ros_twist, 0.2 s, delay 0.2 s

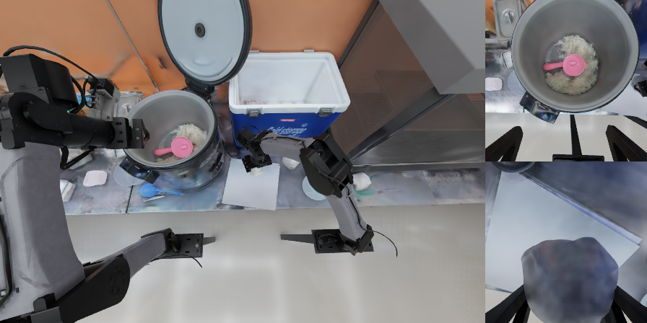R 336 -16 115, 4 -2 -100, 30 -95 3, 76. L 278 358 494, 47 2 -88, 2 -100 -1, 92. Camera 30 67 882, 40 -2 -92, -3 -100 1

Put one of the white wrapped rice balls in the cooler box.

right_twist: {linear: {x: 0.000, y: 0.002, z: 0.001}, angular: {x: 0.00, y: 0.00, z: 0.00}}
right_gripper: {position: 0.074}
left_twist: {linear: {x: 0.000, y: 0.000, z: 0.000}, angular: {x: 0.00, y: 0.00, z: 0.00}}
left_gripper: {position: 0.092}
